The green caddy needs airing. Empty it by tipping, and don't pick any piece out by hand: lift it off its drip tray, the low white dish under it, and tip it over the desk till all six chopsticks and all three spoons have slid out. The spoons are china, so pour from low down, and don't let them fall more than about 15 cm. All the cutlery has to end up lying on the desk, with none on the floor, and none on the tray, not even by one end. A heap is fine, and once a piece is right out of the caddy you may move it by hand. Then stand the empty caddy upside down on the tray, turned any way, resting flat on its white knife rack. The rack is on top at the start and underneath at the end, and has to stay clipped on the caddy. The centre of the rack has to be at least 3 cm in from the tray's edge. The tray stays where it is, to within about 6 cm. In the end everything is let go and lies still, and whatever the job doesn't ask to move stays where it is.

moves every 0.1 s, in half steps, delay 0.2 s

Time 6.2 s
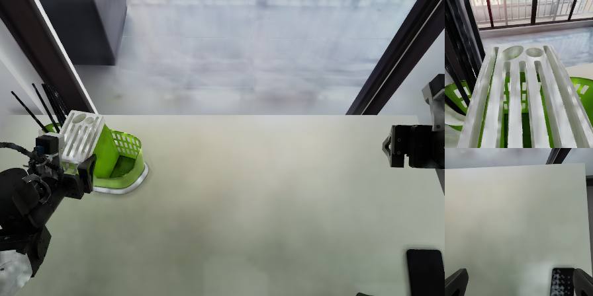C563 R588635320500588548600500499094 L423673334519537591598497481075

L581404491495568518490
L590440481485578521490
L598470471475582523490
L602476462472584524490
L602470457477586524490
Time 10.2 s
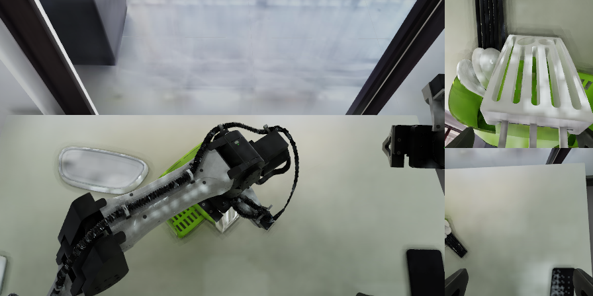C563 R588635320500588548600500499094 L504682317490598518435507424093

L477428453472376470500
L476436454470356471500
L477446457463344475500
L478466460458338481500
L482478464452336485500
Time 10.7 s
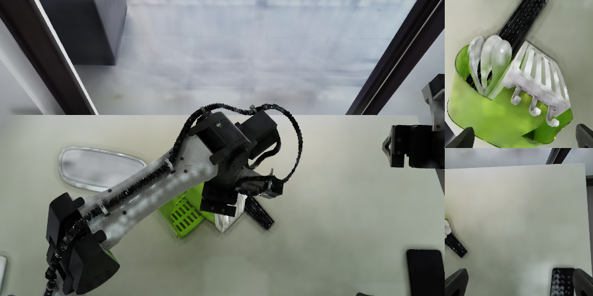C563 R588635320500588548600500499094 L504674315503600507493507401093

L485490468446334491500
L487500473443334494500
L488512479440334499500
L491524482437334504500
L489532481434336511500
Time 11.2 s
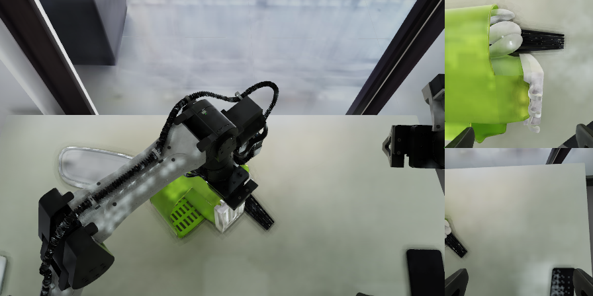C563 R588635320500588548600500499094 L504672314516599495578484439093

L490536484432338515500
L490536484435348519500
L487540482435358523500
L485538481444388523500
L483536480452412520500
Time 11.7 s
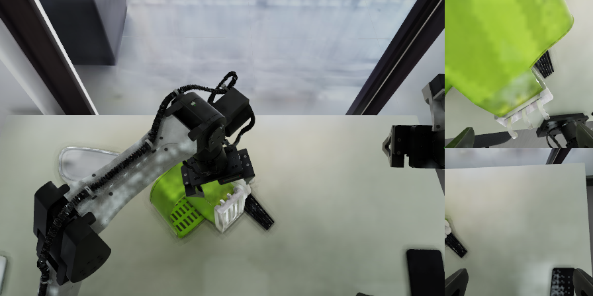C563 R588635320500588548600500499094 L505674315526596487592479533093

L481532479462444517500
L479528478469466513500
L479526478474482512500
L479526478477488511500
L478526478479492512500
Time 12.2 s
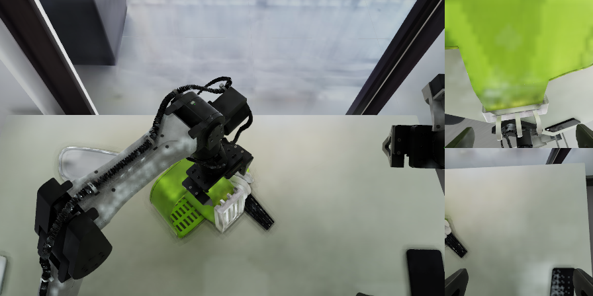C563 R588635320500588548600500499094 L506675316529595485570490571093

L478526478479494510500
L478526478479496510500
L478526478479496510500
L478524478479498510500
L478524478479498510500
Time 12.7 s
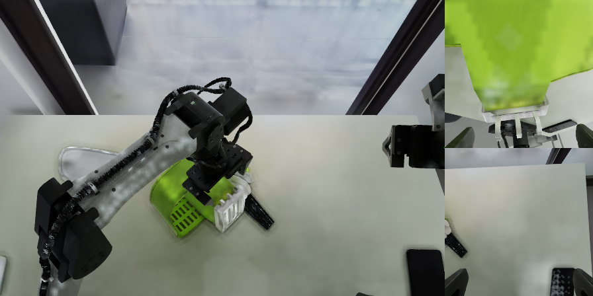C563 R588635320500588548600500499094 L506675316529595485568491573093

L478524478479498510500
L478524478479498510500
L478524478479498510500
L478522478481498511500
L479516478484498510500
L485508481487500507500
L488504485491500504500
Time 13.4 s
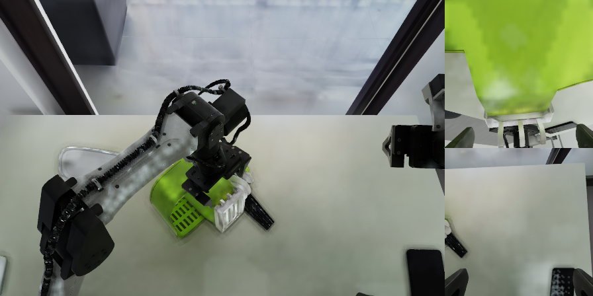C563 R588635320500588548600500499094 L505678315528594481567495574093

L488502485493500505500
L488502487493500505500
L488502487493500505500
L488502487493500505500
L488502487496500504500
L488502487496500504500
L489502490496500504500
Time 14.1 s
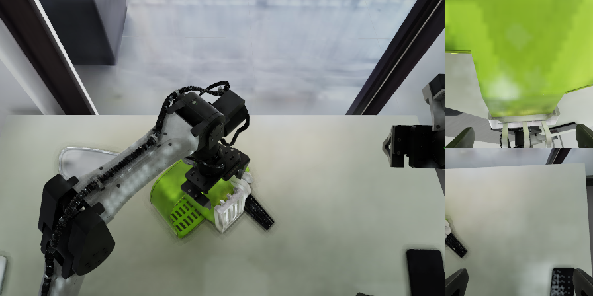C563 R588635320500588548600500499094 L504678314527594479567497574093

L493498492
L493496492
L493496492
L490494497497504505500
L488488501500508509500
L494498508502510510500
L495510513506514510500
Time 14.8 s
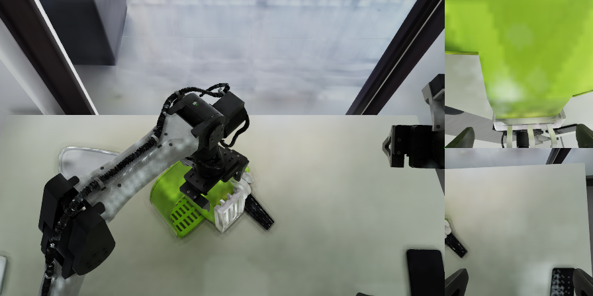C563 R588635320500588548600500499094 L504679314525594477567500574093

L498532513510512507500
L503550513512510504500
L503550508513508502500
L505544507513506500500
L508524511516506499500
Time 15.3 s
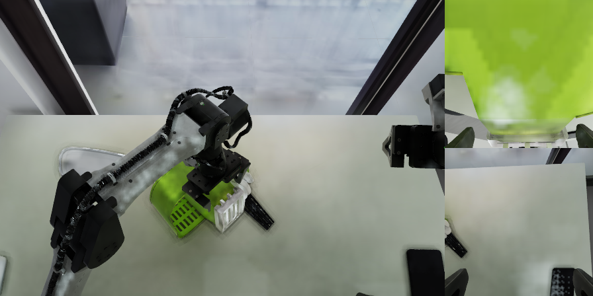C563 R588635320500588548600500499094 L504684314522594475569503572093

L507512513516506499500
L502502510513504500462
L498498508513504502462
L495496506512504504478
L496496504512504504479
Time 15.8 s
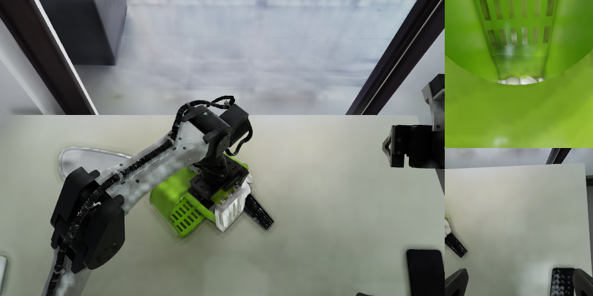C563 R588635320500588548600500499094 L505690314523594476570501571077

L495496506510504503479
L498472504523502507490
L501446503538500510490
L495430497544500520490
L489414490546502528490
L491410491547504531490
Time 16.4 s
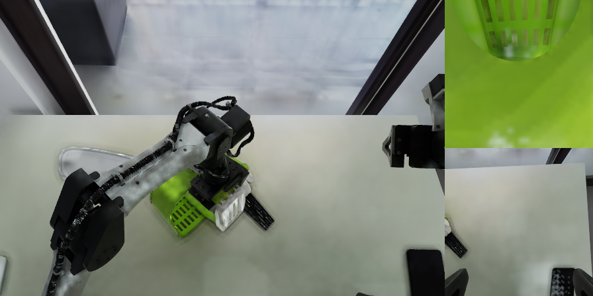C563 R588635320500588548600500499094 L505690314520596479570501571076

L489408499550502530490
L487418512553502529490
L482432522555502532490
L478438531555502532490
L477442538557504533490
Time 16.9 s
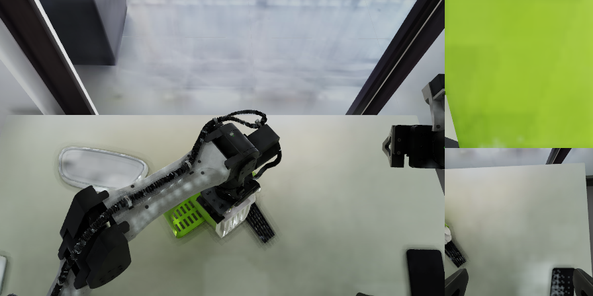C563 R588635320500588548600500499094 L507686309501600495574502568075

L468452551556508535490
L458458562555512537490
L448456590557510533490
L441454613560508528490
L434446617561510526490
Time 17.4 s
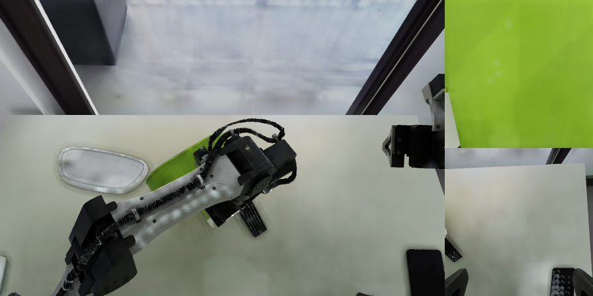C563 R588635320500588548600500499094 L505684311486598515576501565075

L428438621561508526490
L431424615563508527490
L439408608567510527490
L452398599571512529490
L461388595575514529490
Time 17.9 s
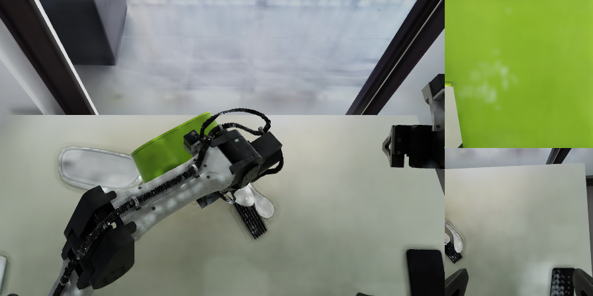C563 R588635320500588548600500499094 L495687325472591531578502563075

L463376591579518526490
L458372588580520527490
L444372579576528523490
L436370573572532516490
L435376568567544505490
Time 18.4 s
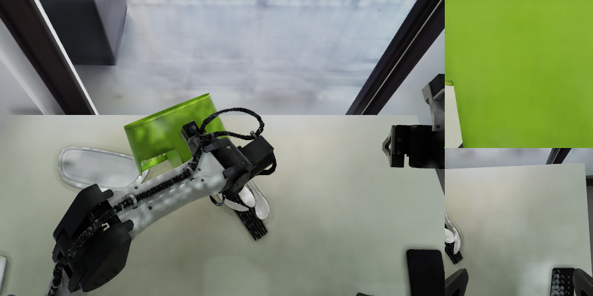C563 R588635320500588548600500499094 L488686334464577553584502553075

L444376566564552497490
L445370569571562493490
L450364569573570488490
L440358566581578489490
L432348564589584489490
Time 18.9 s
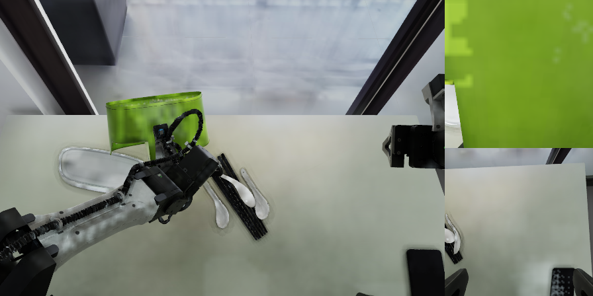C563 R588635320500588548600500499094 L468686336481568571597502524075

L430342554594586491490
L434338543599588494490
L452346534597586495490
L468354529593586498490
L476364521588586499490
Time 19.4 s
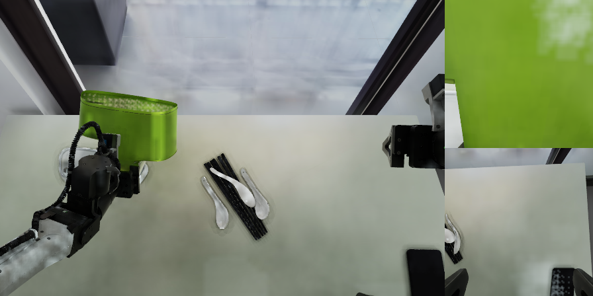C563 R588635320500588548600500499094 L441690337513558581599496487075

L470378516585584500490
L462388517581578503490
L457394514578574506490
L465410516572564507490
L471422521571556511490
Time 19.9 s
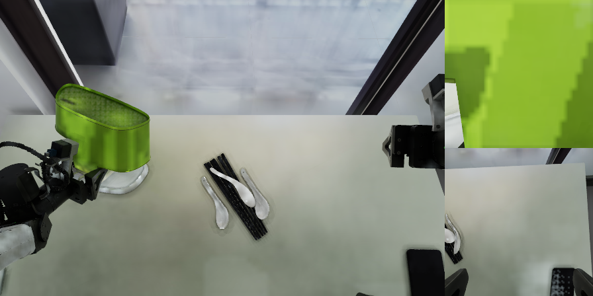C563 R588635320500588548600500499094 L424691336545540580589488456075

L493448514561544513490
L508472506548534511490
L515472505543526513490
L512466508541520512490
L510460507537516512490
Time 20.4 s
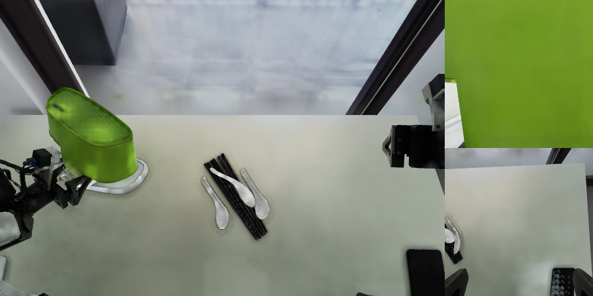C563 R588635320500588548600500499094 L418695337561528574579488439075

L508456506532514512490
L506456505529512510490
L506456505529512510490
L506456505529510510490
L506456505529510510490
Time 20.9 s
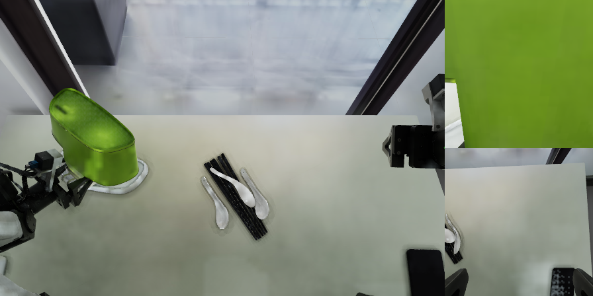C563 R588635320500588548600500499094 L419696337564525573577491436075

L506456505529510510490
L505456507529510510490
L505456507527510509490
L505458507526510511490
L504460506524510510490
L504460506524510510490
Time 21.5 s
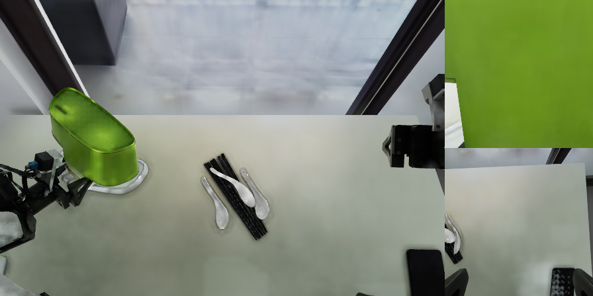C563 R588635320500588548600500499094 L419696337564524573576492436075

L504460506522508509490
L503460508522508509490
L503460508522508509490
L503460508522508509490
L503460508522508509490
L503460508522508509490
L503460508522508509490
L503462508521506508490
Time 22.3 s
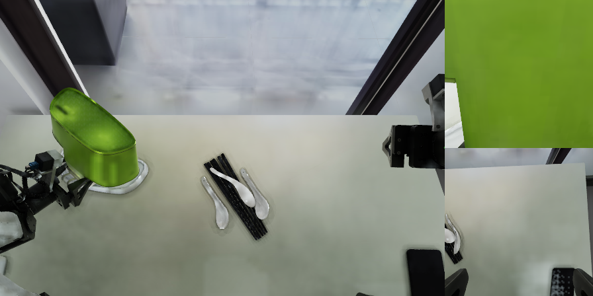C563 R588635320500588548600500499094 L419695337564524573576494435075

L500464509519504507490
L498470508517504506490
L498472508513502505490
L498476508511502505490
L496478507509500504490
